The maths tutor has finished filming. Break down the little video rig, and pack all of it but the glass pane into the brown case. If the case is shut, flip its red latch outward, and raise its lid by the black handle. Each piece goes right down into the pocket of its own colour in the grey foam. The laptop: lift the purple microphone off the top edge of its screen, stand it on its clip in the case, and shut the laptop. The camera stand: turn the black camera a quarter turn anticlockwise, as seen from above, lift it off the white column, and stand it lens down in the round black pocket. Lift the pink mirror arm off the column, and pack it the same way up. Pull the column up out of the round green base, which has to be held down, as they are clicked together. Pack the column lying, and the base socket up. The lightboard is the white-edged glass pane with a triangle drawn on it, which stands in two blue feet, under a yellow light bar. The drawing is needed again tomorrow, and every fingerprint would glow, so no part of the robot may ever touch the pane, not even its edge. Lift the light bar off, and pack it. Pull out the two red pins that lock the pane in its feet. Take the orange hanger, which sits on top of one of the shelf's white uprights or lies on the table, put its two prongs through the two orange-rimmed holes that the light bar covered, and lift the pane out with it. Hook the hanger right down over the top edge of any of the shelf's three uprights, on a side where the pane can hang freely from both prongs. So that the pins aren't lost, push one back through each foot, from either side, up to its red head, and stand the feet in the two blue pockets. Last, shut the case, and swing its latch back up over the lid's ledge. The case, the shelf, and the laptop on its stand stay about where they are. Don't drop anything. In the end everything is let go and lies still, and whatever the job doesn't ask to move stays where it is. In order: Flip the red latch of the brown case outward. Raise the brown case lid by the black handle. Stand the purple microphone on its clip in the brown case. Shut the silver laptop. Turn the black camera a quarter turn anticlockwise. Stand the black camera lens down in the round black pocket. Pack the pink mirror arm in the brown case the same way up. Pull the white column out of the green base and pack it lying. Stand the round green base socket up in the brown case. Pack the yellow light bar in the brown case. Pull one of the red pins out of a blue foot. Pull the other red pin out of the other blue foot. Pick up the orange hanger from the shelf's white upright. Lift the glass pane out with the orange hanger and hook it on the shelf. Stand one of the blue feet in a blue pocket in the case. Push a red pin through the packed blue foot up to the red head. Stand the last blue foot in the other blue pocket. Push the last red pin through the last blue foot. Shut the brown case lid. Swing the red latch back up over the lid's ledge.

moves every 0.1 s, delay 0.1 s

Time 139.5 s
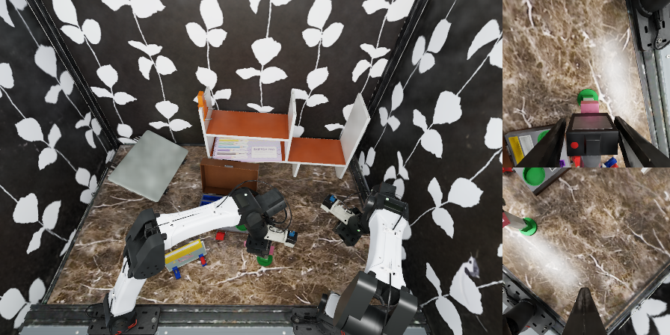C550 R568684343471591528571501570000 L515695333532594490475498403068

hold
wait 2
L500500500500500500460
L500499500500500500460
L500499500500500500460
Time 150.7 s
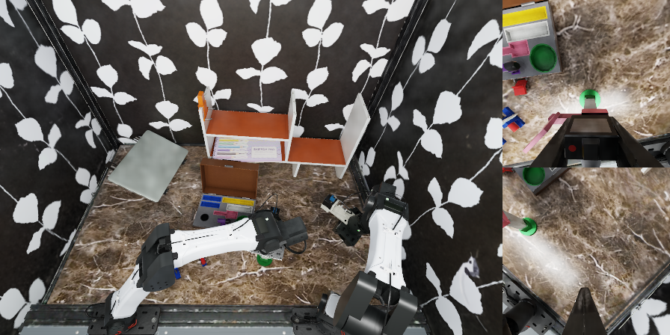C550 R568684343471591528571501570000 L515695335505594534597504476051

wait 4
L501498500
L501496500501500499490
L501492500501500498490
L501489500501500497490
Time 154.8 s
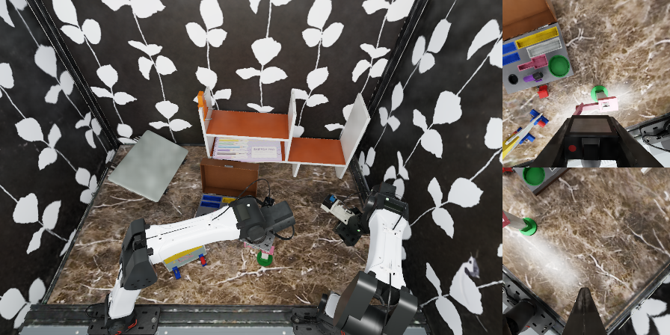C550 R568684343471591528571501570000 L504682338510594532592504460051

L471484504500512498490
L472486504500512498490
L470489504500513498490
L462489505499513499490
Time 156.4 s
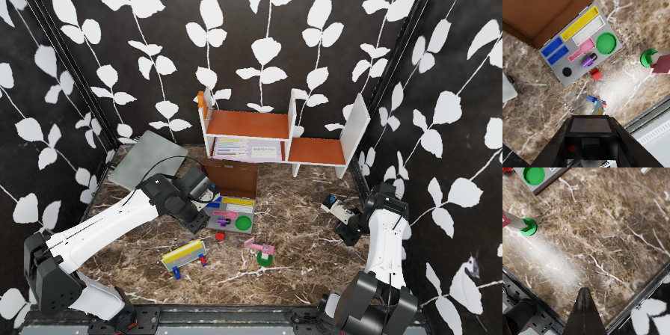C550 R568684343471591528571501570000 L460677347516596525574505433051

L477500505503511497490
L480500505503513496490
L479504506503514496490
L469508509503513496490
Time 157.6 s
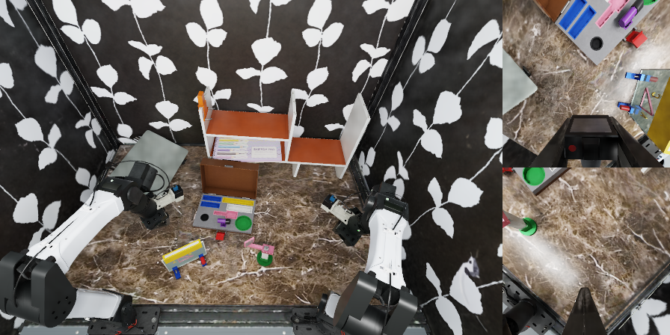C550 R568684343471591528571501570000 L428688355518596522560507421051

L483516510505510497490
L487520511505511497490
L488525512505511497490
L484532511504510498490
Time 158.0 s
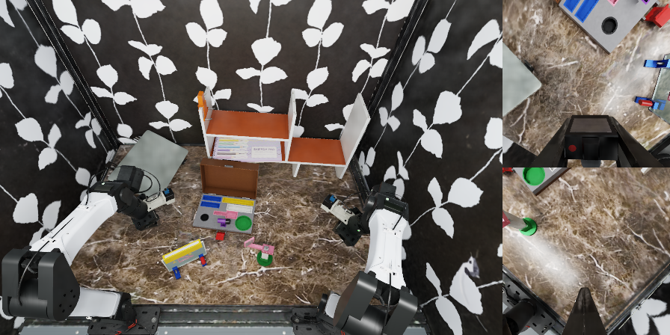C550 R568684343471591528571501570000 L419694358519595523556509418051

L488525510504508498490
L492525507503507497490
L495525504502506496490
L494528500500504496490
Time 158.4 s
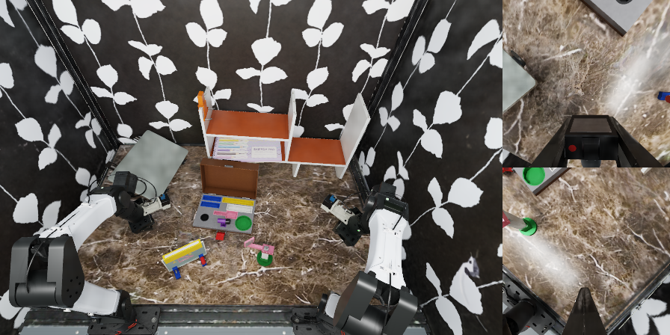C550 R568684343471591528571501570000 L413704359518596522553509415051

L495526498499504496490
L498520500500503496490
L502516500501503495490
L506513498501503495490
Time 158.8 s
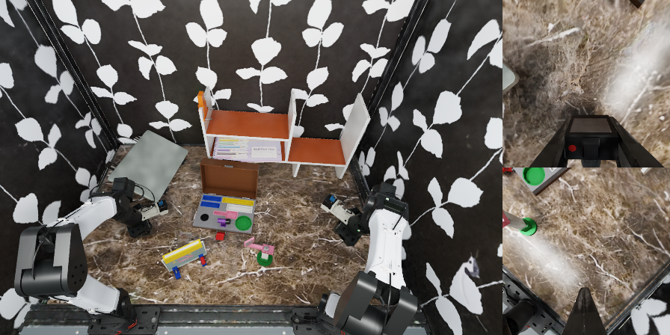C550 R568684343471591528571501570000 L409713358518597518552506415051

L508512497501503495490
L508510497500502495490
L508509498501502495490
L507508498501502495490
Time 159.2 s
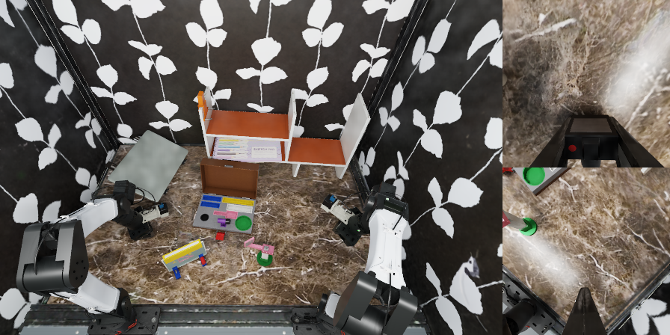C550 R568684343471591528571501570000 L409715358518597517551505414051

L508508497500502495490
L508509496500502495490
L507507496500501495490
L507505496500501495490
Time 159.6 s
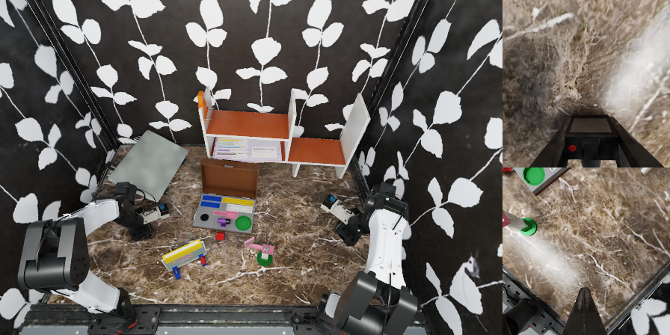C550 R568684343471591528571501570000 L409718357518597517551505414051

L507502497500501495490
L507501498500501495490
L507501497500501495490
L507501497500501495490
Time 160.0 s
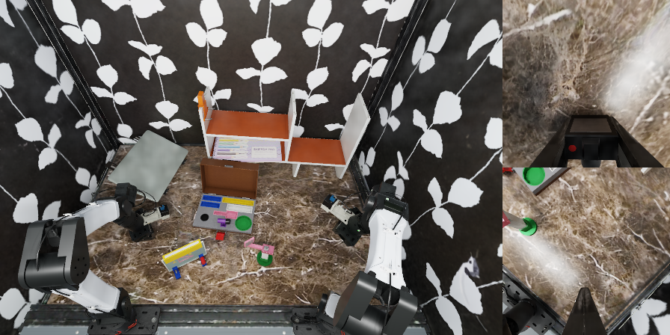C550 R568684343471591528571501570000 L409718357519597516551505414051

L506501497500501496490
L505501498500501497490
L503500498
L502500498
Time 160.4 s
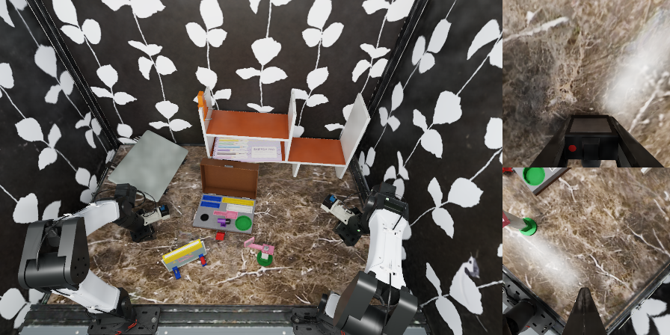C550 R568684343471591528571501570000 L410718357522596517551503414051

hold
hold
L500500499500500500521
L500500500500500500521
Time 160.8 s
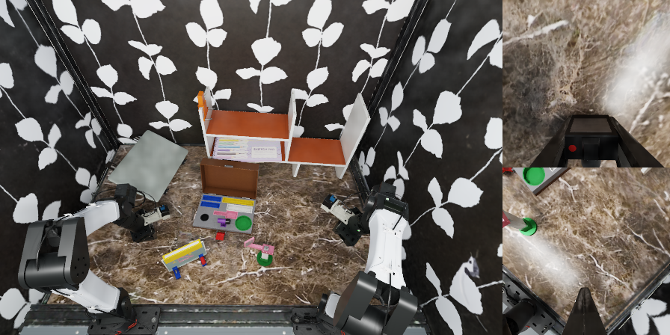C550 R568684343471591528571501570000 L411718357523596517550503414051

L500500500500500500519
hold
L500500498
L500500498
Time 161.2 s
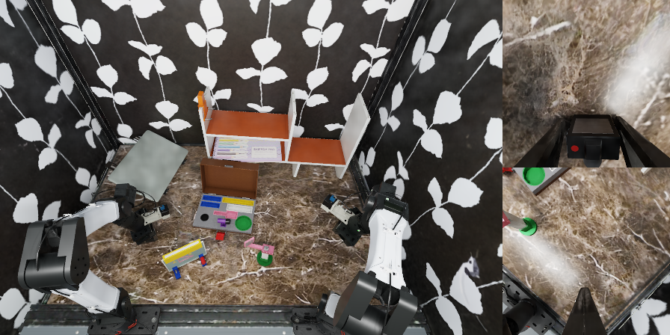C550 R568684343471591528571501570000 L411718358523596518550504414070

L500500498
L500500498
L500500498
L500500498
L500500498
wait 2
L495489489495498503500
L489479480490496506500
L488465488490496512500
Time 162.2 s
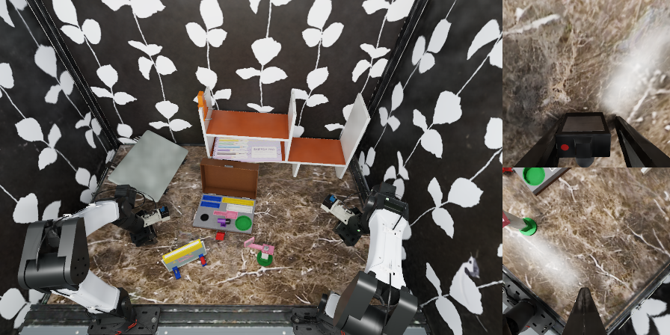C550 R568684343471591528571501570000 L411718354523596512550499414070

L488454501493496517500
L492460508493496521500
L495470505491496523500
L495484501488496524500
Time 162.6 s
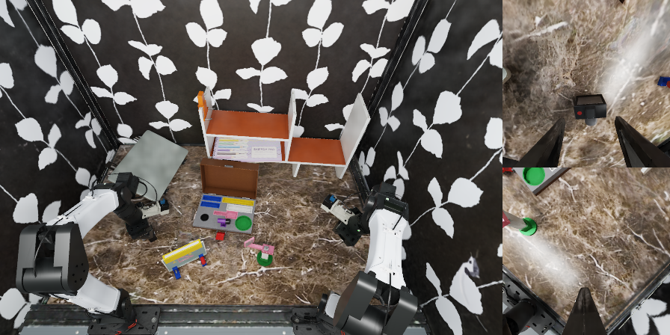C550 R568684343471591528571501570000 L410704355508600506550501413070

L494493500486495525500
L493498501486495525500
L493498502488495526500
L493499502489495526500
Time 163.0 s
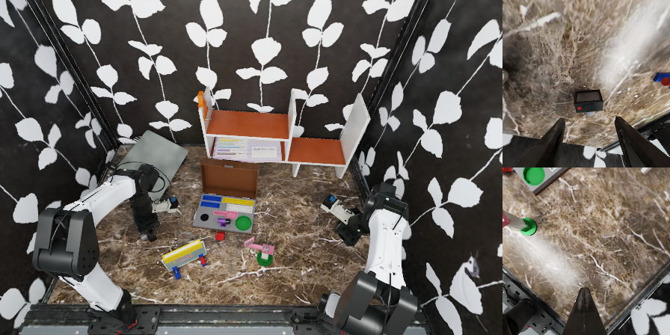C550 R568684343471591528571501570000 L412704356490599492550498413070

L493500502489496526500
L493501503491497521500
L493500504495498516500
L494499505497498513500
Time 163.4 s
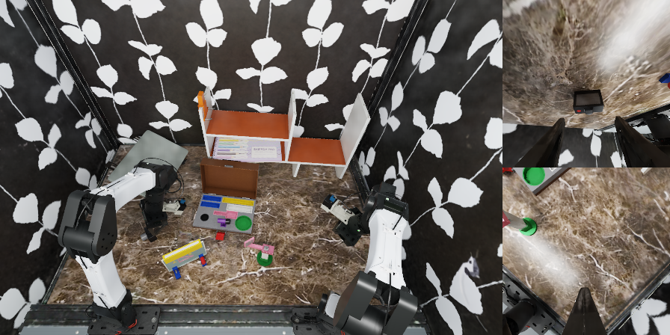C550 R568684343471591528571501570000 L413706356472594479551496414070

L496499507498499511500
L499501509498500510500
L498501507499500509500
L497499505500500507500
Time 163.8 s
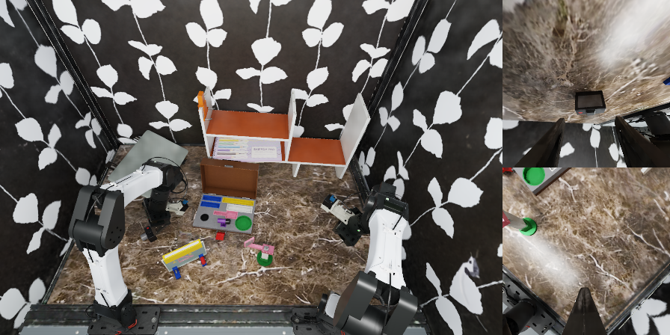C550 R568684343471591528571501570000 L414707357467591476552496414070

L495497504501500506500
L495496504501500506500
L495497504501500505500
L496497505501500505500
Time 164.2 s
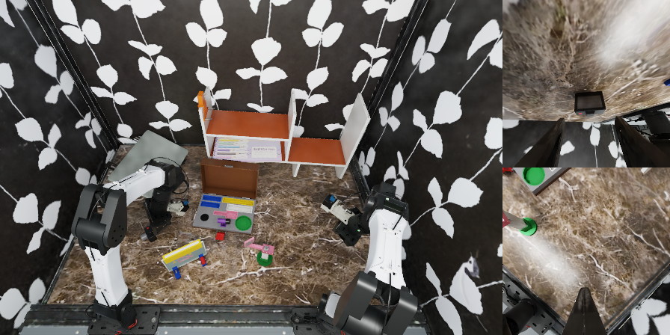C550 R568684343471591528571501570000 L414707357465590475552496414070

L496498504501500504500
L497499502501500503500
hold
hold
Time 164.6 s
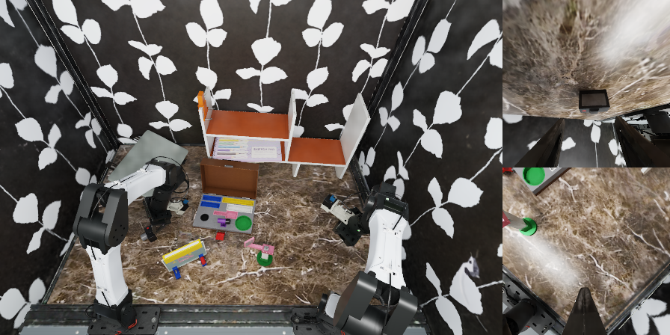C550 R568684343471591528571501570000 L413706359462589476552499414070

hold
hold
L499509494501499498500
L498516490502498496500
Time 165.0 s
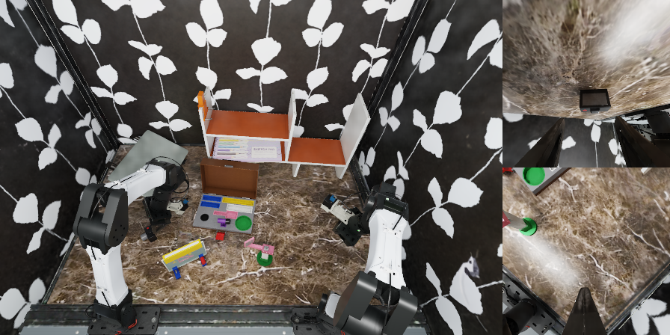C550 R568684343471591528571501570000 L412706359461589476552500414070

L497518488503498495500
L498515495505498494500
L499510503507498494500
L499510504507498495500
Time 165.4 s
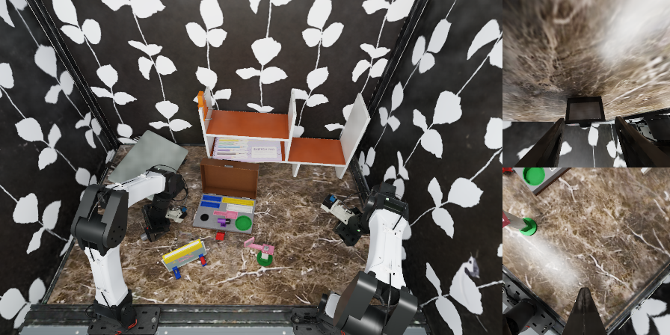C550 R568684343471591528571501570000 L411712353462588473553497415070

L499510503505499495500
L499508502505499496500
L500505503505500496500
L499506502504500496500
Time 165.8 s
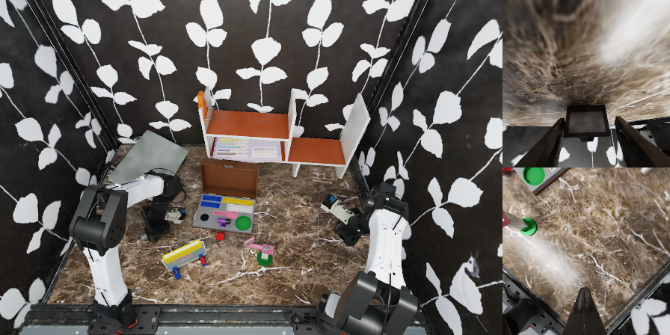C550 R568684343471591528571501570000 L410716353463589475554499416070

L499506502504500496500
L499504502504500496500
L500502503503500496500
L501500503503500496500
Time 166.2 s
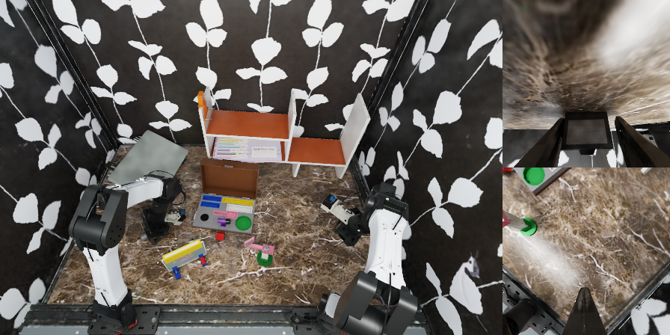C550 R568684343471591528571501570000 L409718353463590475554499416070

L501499503503500496500
L501499503503500497500
L501499503503500497500
L501499502503500497500
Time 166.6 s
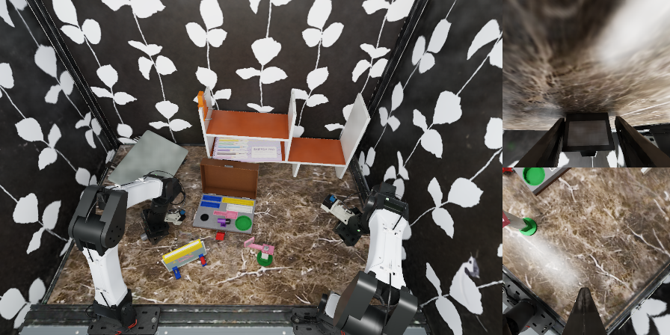C550 R568684343471591528571501570000 L409718353464590476554499416070

hold
hold
hold
hold
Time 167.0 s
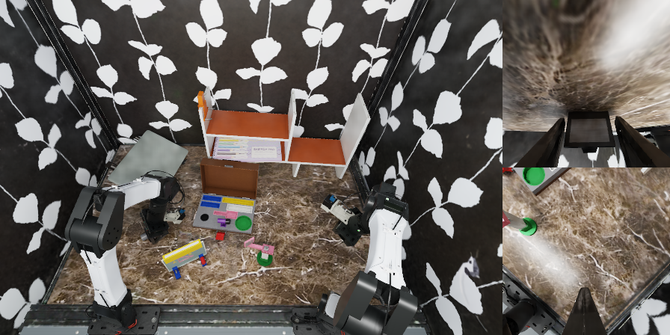C550 R568684343471591528571501570000 L410717354466592478554500416070

L498499500
L497497501
L497497501
L498497501
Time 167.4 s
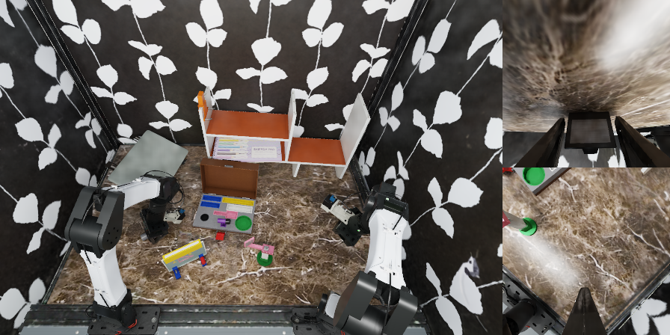C550 R568684343471591528571501570000 L409718354466592478554500416070

L499497501
L500497501
L500497501
L500497501
L500497501
L500498502
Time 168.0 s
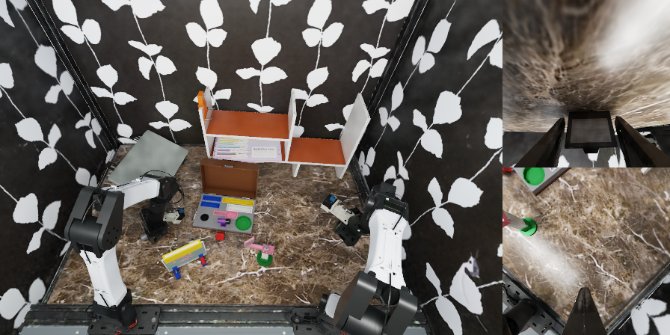C550 R568684343471591528571501570000 L409717354466592478554499416070

L500498501
hold
hold
hold
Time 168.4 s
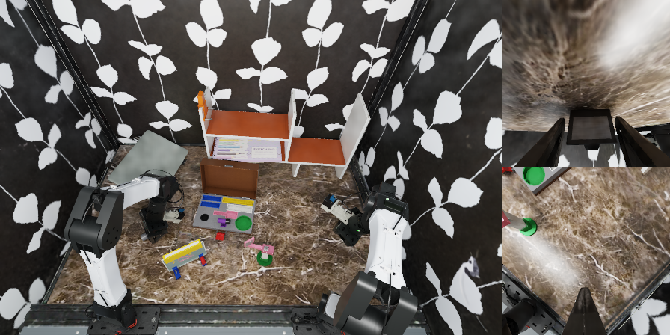C550 R568684343471591528571501570000 L409717354467592478554499416070

hold
L500500501500500500460
L500500501500500500460
L500500500500500500460
L500501500500500500460
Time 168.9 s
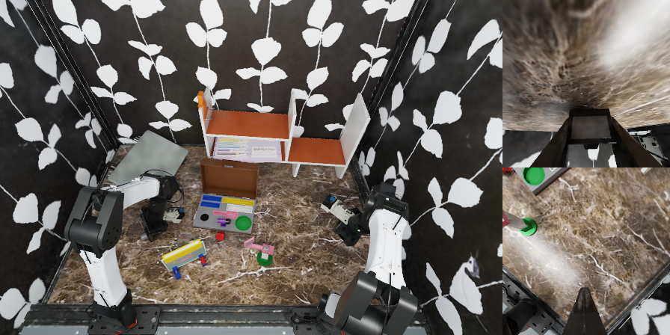C550 R568684343471591528571501570000 L409717354466592478554499416050

L500501500500500500460
L500501500500500500460
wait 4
L506490501501500496490
L512480502501500492490
L520473505506500486490
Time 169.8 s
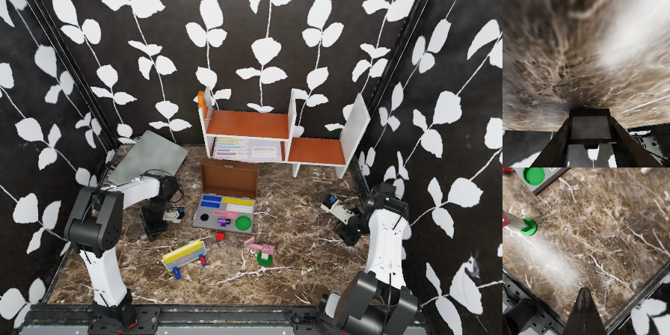C550 R568684343471591528571501570000 L410716354467592478554499416050

L526470508509500481490
L531473508511501479490
L535477511511501477490
L540482515512501476490
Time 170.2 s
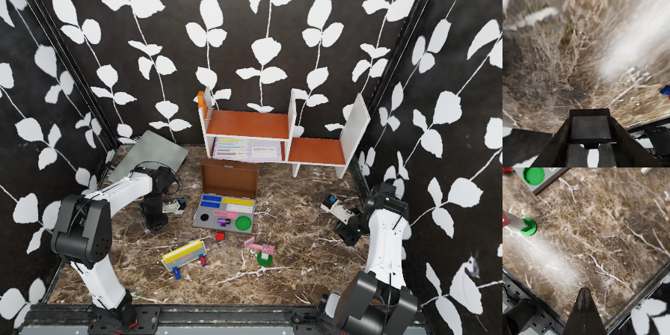C550 R568684343471591528571501570000 L415707357481598488554500416050

L544484520514501475490
L548485524516501475490
L552486526517502474490
L553488526517502474490
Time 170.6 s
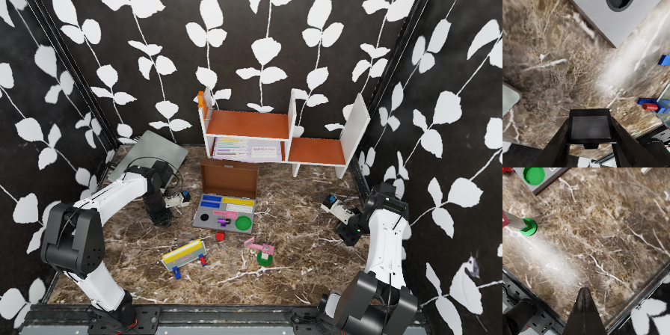C550 R568684343471591528571501570000 L426702361502600501554500416050

L554490525517501473490
L553493524517501473490
L554492525517501473490
L553491527518502472490
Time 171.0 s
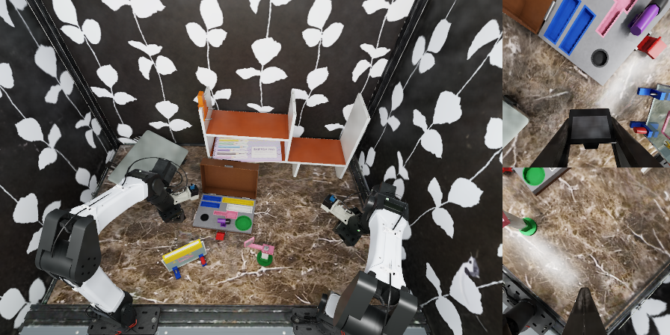C550 R568684343471591528571501570000 L438700366522597514552500415050

L552489528519502472490
L540489523515502477490
L538488521515502478490
L536488520516502478490
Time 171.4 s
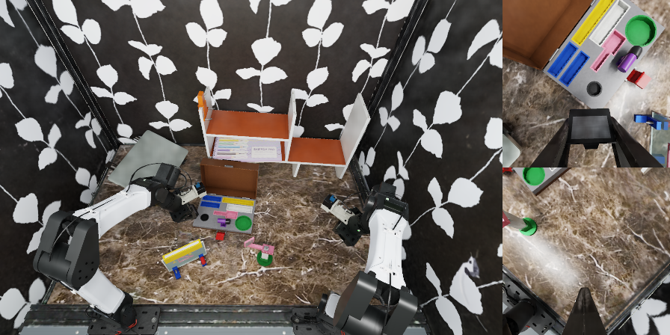C550 R568684343471591528571501570000 L449701370539589524552500415050

L533490516514502480490
L527492511511503483490
L522492510509502486490
L518495506507502488490
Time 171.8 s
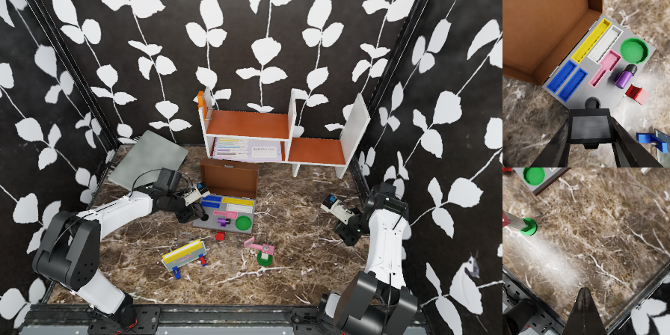C550 R568684343471591528571501570000 L454702372549581530552500415050

L515497503505502490490
L514497502505503491490
L514497502505503491490
L514498501505503492490
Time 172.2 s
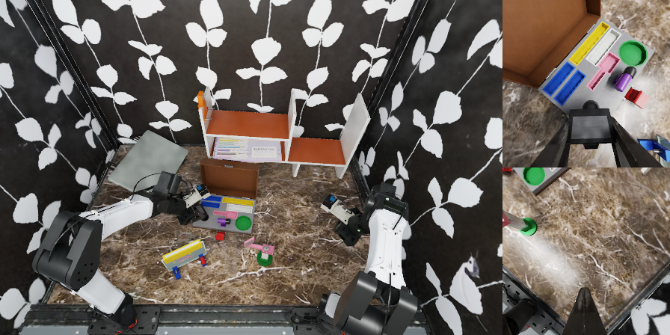C550 R568684343471591528571501570000 L455704371552579531552499415050

L514498502504503492490
L513495503504503492490
L512493505504502493490
L511494504504502493490
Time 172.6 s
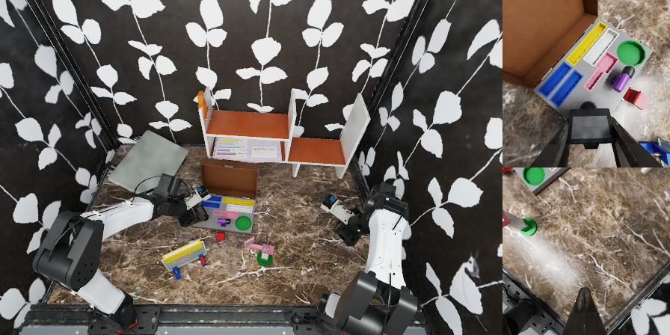C550 R568684343471591528571501570000 L456705371554578531552499414050

L510495504504502494490
L510495503504502494490
L509494504504502495490
L507495504503501496490
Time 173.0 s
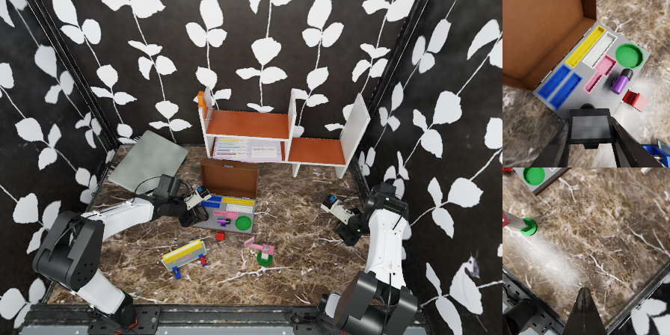C550 R568684343471591528571501570000 L457705371556576532551498414050

L505496503502501497490
L502498502
hold
hold
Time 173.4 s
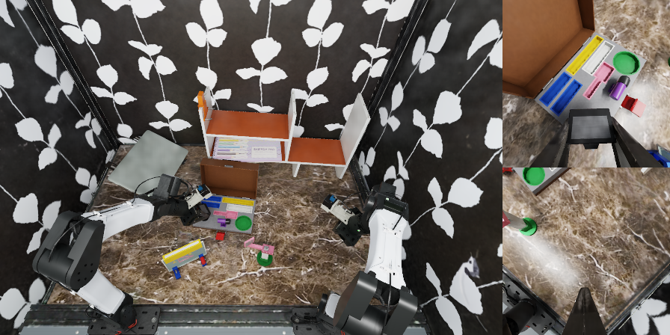C550 R568684343471591528571501570000 L459703372559573533550499413050

L499502499
L499502499
L499502499
L499502499
L499502499
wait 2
L501505502
L502508503501499500490
L503510505
L503508504
L502506505
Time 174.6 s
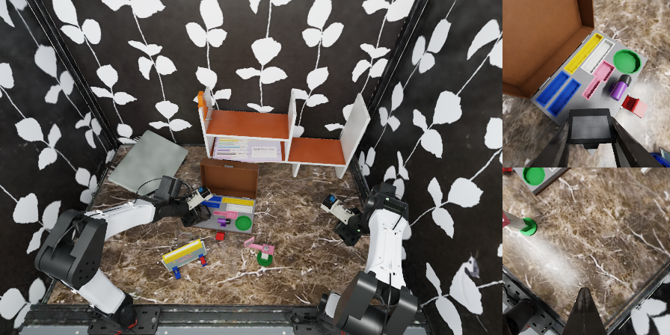C550 R568684343471591528571501570000 L459706371559574533550498413050

L501506505
L500506504
L500507504
L500507503
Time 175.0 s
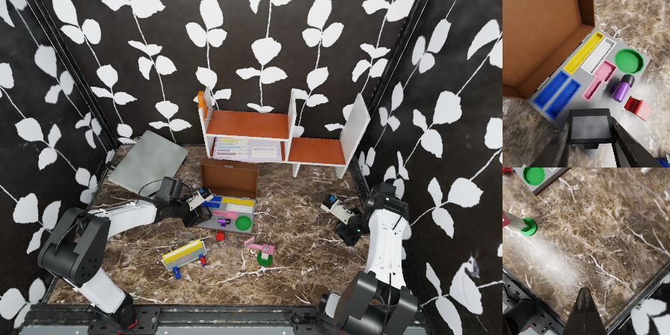C550 R568684343471591528571501570000 L460707372560573533550498413050

L500506504
L500505503
L500505502
L499504501
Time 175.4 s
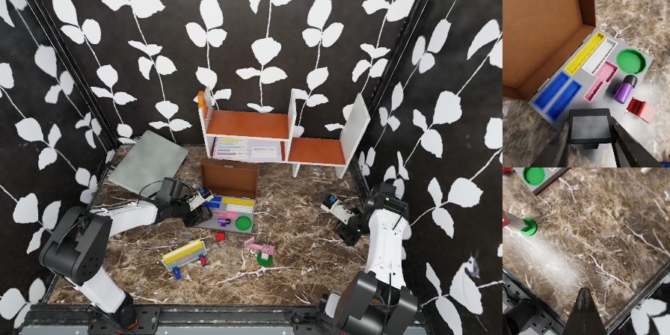C550 R568684343471591528571501570000 L460708373560572534550499413050

L499504501
L499504500
L499504500
L499503500
L499503499
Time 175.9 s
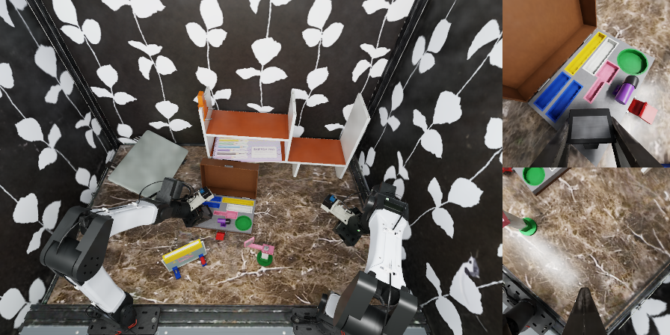C550 R568684343471591528571501570000 L460708373560572534550499414050

L499503499
L499503499
L498502499
L498502499
L498502499
L498502499
L498502499
L498502499
L498502499
L499502499
L499502499
L499502499
L499502499
L499502498
L499502499
L499502499
L502502501
L505502503
L510496508502501498490
L515490511505502495490
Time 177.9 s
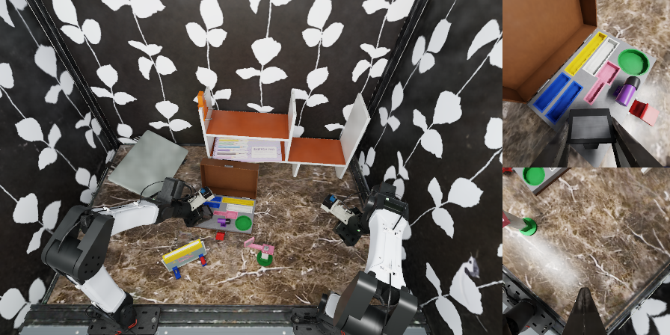C550 R568684343471591528571501570000 L461709373560573534550500414050

L511487510507501492490
L510487509509501489490
L509486508511502486490
L508486507512502485490
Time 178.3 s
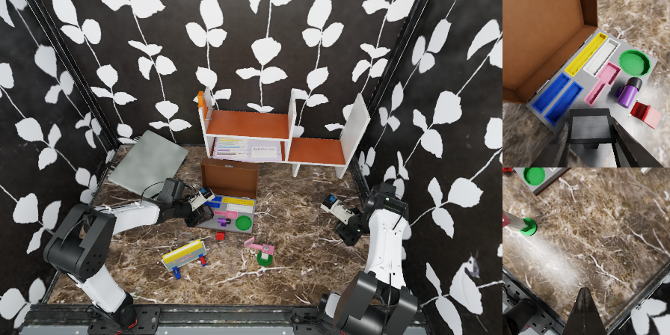C550 R568684343471591528571501570000 L461709374561571536551499414050

L507486507512502485490
L506486506512502486490
L506486506513502486490
L505486506513502486490
